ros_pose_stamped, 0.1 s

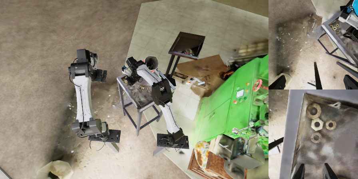R 396 85 56, 6 23 -97, 76 -64 -10, 31. L 268 271 302, 47 -1 -88, -1 -100 1, 95. Camera -191 20 988, 50 3 -87, 8 -100 1
right_pose: {position: {x: 0.3963, y: 0.0847, z: 0.0561}, orientation: {x: -0.903, y: -0.413, z: -0.076, w: 0.093}}
right_gripper: {position: 0.0314}
left_pose: {position: {x: 0.2678, y: 0.2714, z: 0.3016}, orientation: {x: 0.971, y: -0.003, z: 0.240, w: 0.007}}
left_gripper: {position: 0.0946}

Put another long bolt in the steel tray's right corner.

right_pose: {position: {x: 0.3829, y: 0.0401, z: 0.0729}, orientation: {x: -0.912, y: -0.404, z: -0.044, w: 0.053}}
right_gripper: {position: 0.0249}
left_pose: {position: {x: 0.2679, y: 0.2713, z: 0.3017}, orientation: {x: 0.971, y: -0.004, z: 0.240, w: 0.007}}
